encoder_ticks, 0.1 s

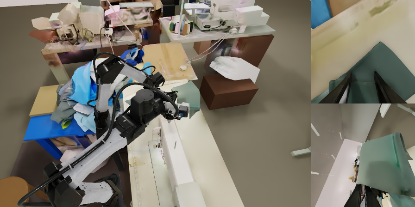R joints 31 70 68 -3 3 75, 361 -13 402, 88 47 -8, 6 -28 -96, 4. L joints 14 110 64 -23 -17 -35, 383 369 18, 27 37 -89, 80 -60 -1, 47. Camera 146 -442 875, 20 64 -75, 96 -29 0
2396,2840,2816,2014,2077,2897,4,2210,3295,2776,1782,1860,1647,47

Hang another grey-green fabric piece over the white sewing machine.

2254,2815,2829,1966,1982,2871,0,2191,3251,2728,1779,1868,1643,46
